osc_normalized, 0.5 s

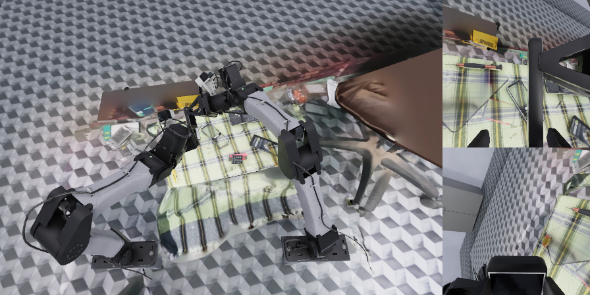R 441 79 179, 0 89 -46, 41 -41 -81, 46. L 365 100 165, 81 -19 -56, 9 -90 43, 53. Camera -103 -17 950, 46 0 -89, -3 -100 -2

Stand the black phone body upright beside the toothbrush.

[0.000, 0.005, -0.006, -0.008, 0.012, 0.003, 0.31, 0.058, -0.016, -0.042, -0.001, -0.001, 0.000, -0.12]
